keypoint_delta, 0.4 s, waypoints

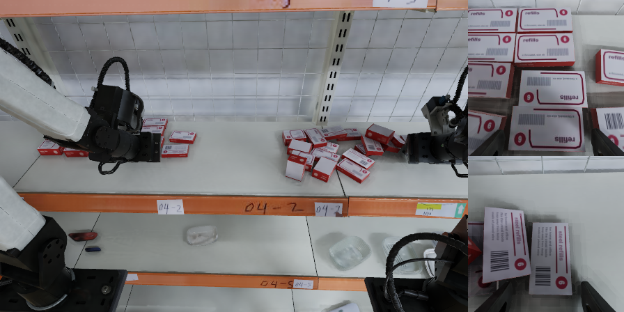R 438 458 510, 3 72 69, 100 1 -5, 64. L -243 454 529, 2 74 68, 100 -1 -2, 80. Camera 473, -2 67 74, 100 3 0

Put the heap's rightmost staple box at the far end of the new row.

R501499503505501498496501498 L499501499505498501496499501
